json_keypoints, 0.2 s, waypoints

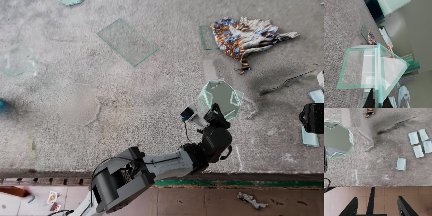R 271 -350 311, 47 -1 -89, 1 -100 2, 59. L 390 -136 141, 97 -19 -15, 4 -47 88, 7. Camera 5 2 867, 47 5 -88, 2 -100 -5
{"right": {"points": [215.4, -349.3, 416.9, 270.8, -310.7, 310.1, 271.7, -389.9, 311.3]}, "left": {"points": [273.3, -113.1, 158.7, 390.3, -142.4, 152.5, 389.1, -129.7, 128.6]}}

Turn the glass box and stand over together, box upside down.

{"right": {"points": [215.4, -349.3, 416.9, 270.8, -310.1, 310.1, 271.7, -390.4, 311.3]}, "left": {"points": [285.4, -72.9, 156.6, 402.8, -98.7, 150.5, 401.3, -93.2, 131.3]}}
